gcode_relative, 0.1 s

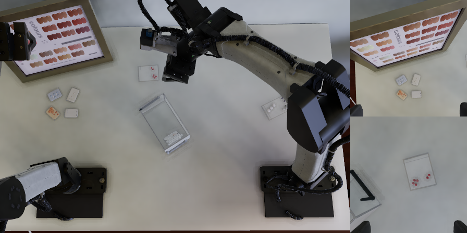R 299 35 102, -3 52 -86, 98 -16 -13, 80. L 278 350 296, 44 -3 -90, -3 -100 1, 93. Camera 2 0 851, 20 2 -98, -1 -100 -3

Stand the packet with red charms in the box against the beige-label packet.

T1 G91 G1 X-0.2 Y-2.9 Z-15.1 A1.6 B-0.8 C2.0 S80.2
T2 G91 G1 X0.0 Y0.0 Z0.0 A0.0 B0.0 C0.0 S93.8
